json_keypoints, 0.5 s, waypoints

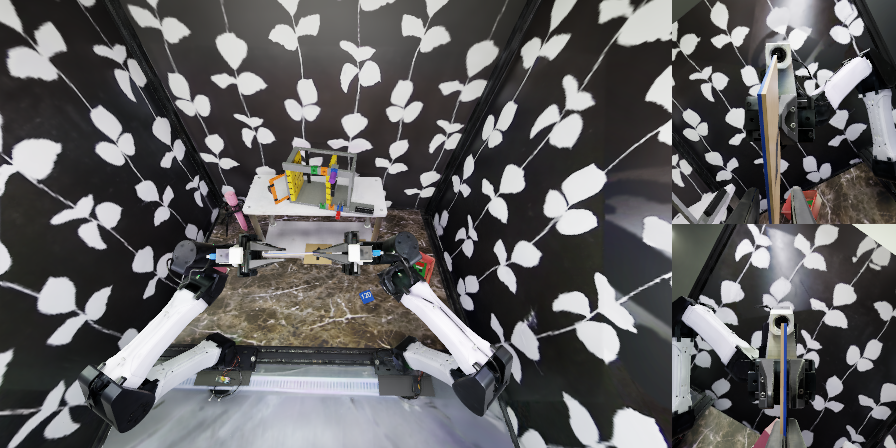R 146 -21 474, -18 96 22, 85 4 52, 3. L 154 74 451, -7 -98 19, -85 -4 -53, 19. Camera -125 -57 908, 64 0 -77, 2 -100 2
{"right": {"points": [167.5, -135.9, 447.6, 136.3, -21.2, 467.6, 155.7, -20.3, 479.5]}, "left": {"points": [162.7, 191.5, 428.2, 137.9, 73.2, 441.1, 170.5, 74.9, 461.6]}}

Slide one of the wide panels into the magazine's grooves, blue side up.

{"right": {"points": [173.6, -162.1, 435.8, 157.3, -43.0, 444.0, 174.1, -43.2, 454.9]}, "left": {"points": [141.7, 235.3, 426.8, 122.5, 118.1, 452.8, 154.8, 123.8, 473.4]}}
